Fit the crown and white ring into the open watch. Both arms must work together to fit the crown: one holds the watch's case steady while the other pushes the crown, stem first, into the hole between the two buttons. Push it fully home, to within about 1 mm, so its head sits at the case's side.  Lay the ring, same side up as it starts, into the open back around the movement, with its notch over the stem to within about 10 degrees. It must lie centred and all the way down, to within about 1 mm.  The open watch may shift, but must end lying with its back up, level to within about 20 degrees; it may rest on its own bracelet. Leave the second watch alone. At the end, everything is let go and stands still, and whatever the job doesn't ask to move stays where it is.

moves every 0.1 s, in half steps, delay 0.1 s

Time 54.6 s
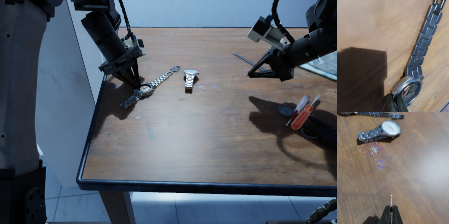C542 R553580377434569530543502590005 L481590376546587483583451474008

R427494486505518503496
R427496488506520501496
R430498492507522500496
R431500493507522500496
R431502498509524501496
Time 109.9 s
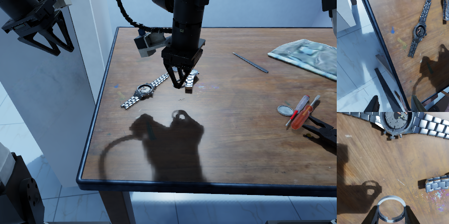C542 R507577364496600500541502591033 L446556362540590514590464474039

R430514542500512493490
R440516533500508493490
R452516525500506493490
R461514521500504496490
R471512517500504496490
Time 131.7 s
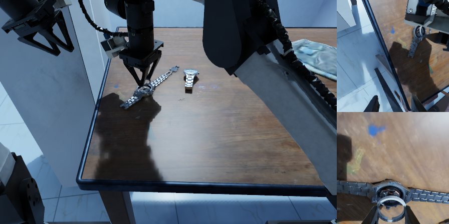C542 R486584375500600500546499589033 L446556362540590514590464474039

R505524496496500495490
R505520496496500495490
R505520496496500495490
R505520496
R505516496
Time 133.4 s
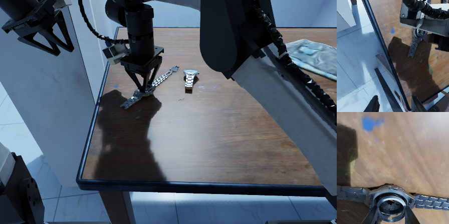C542 R487588374503600498546500589033 L446556362540590514590464474039

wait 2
R495498501
R495496501
R495494501500500504490
R492494502
R492494502
R489492503500500507490
R490496501
R491498499
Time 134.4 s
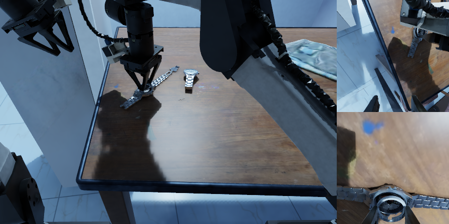C542 R487588374502600499546500589033 L446556362540590514590464474039

R491498499
R491498499
R493498500
R493498500
R493498500
R495498501
R496498502
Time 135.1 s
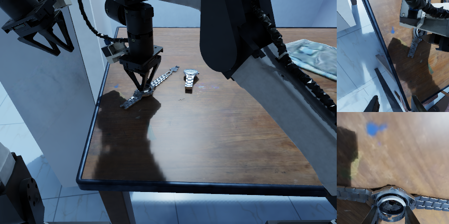C542 R486587374501600498546502589033 L446556362540590514590464474039

hold
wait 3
R503502499
R503502499
R504504498
R507504497498500496490
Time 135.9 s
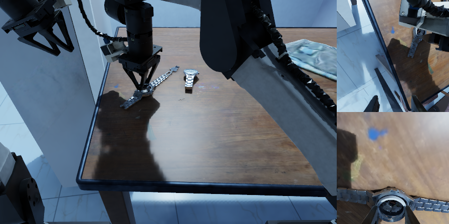C542 R485588374500600498546502589033 L446556362540590514590464474039

R500500500500500500490
hold
hold
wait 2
R505498499
R507498497
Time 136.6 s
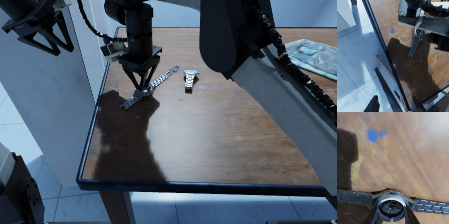C542 R485588374499600498546502589033 L446556362540590514590464474039

R507498497499500497490
R506498494
R509498494498500496490
R510498492
R510498492496500495490
R510498492496500495490
R510496492
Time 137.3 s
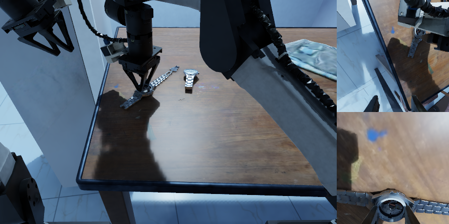C542 R485588374500600498546502589033 L446556362540590514590464474039

R508498495
R505498496
R504500498
hold
hold
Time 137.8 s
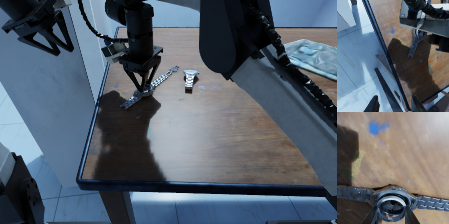C542 R486588373501600496546503589033 L446556362540590514590464474039

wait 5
R501498503
R501498503503500499490
hold
R501500503
hold
R502502501
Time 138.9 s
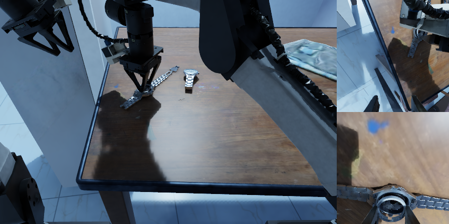C542 R486588373502600497546502589033 L446556362540590514590464474039

hold
hold
hold
hold
hold
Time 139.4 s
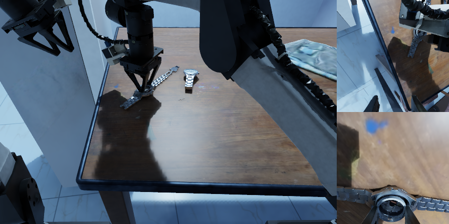C542 R486588373502600497546502589033 L446556362540590514590464474039

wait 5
R500498500
R501500503
hold
hold
R498502503
R498502503
R498502503
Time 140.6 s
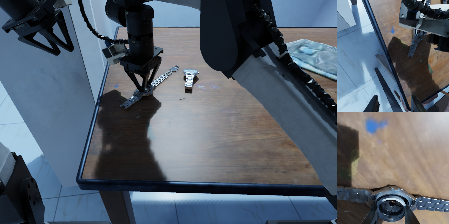C542 R486588374502600497546502589033 L446556362540590514590464474039

R496504502
R497504501
R497506501
R499512497
R499512497
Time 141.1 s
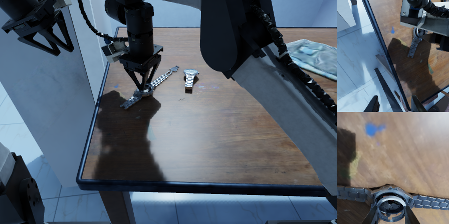C542 R486587374501600498546501589033 L446556362540590514590464474039

R499508497
R498506499
R498506499
R498504499
R500504500
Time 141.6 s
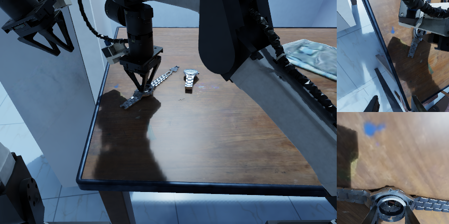C542 R486588374502600498546501589033 L446556362540590514590464474039

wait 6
R498504499
R498504499502500501490
R496504500
R497504501
R497504501
hold
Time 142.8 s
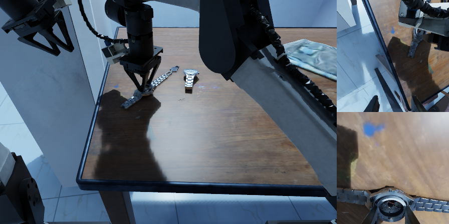C542 R486588374502600498546501589033 L446556362540590514590464474039

hold
hold
hold
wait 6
R500500500499500502514
R500500500501500503511
